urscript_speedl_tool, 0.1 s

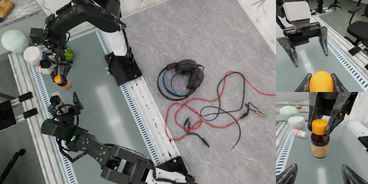R -323 778 176, -25 30 92, 96 -3 27, 81. L -343 736 242, -9 43 -90, -99 2 11, 33. Camera 876, 0 97 25, 100 0 0

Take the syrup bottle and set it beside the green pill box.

speedl(in_tool([0.015, 0.000, 0.022, 0.00, 0.00, 0.00]), a=5) # right
rq_move(43) # right
speedl(in_tool([0.000, 0.000, 0.000, 0.00, 0.00, 0.00]), a=5) # left
rq_move(199) # left
